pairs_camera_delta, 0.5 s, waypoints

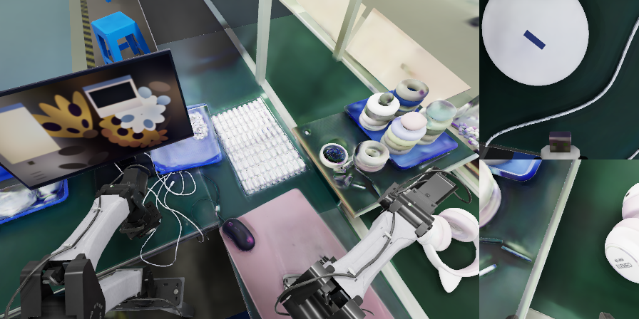R 443 115 691, 52 3 86, 67 61 -42, 53. L -279 217 803, 2 54 84, 77 -55 33, 23. Camera 834, -1 -57 -82

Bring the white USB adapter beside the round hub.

R: position x=-76 y=-13 z=+23 rotation rx=-2.2 ry=-10.1 rz=-10.9 grip=+1 | L: position x=+26 y=+7 z=+2 rotation rx=-2.3 ry=-10.3 rz=-15.8 grip=-23
